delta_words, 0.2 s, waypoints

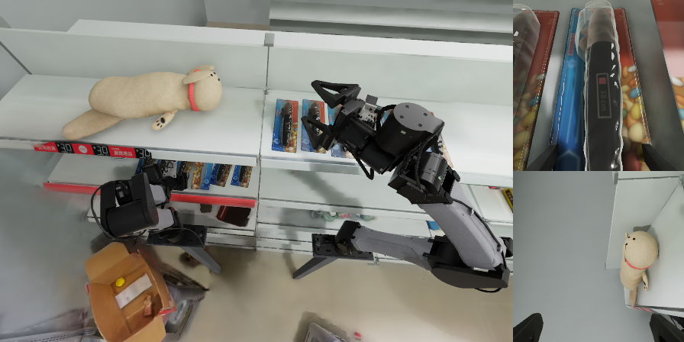R 122 337 364, -64 0 77, -4 100 -3, 91. L -315 828 468, 12 64 76, 99 -3 -13, 61. Camera 842, 1 86 51, 100 -1 0

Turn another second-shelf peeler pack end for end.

R right 0 open 1 L left 2 up 1 away 6 tipleft 2 close 41
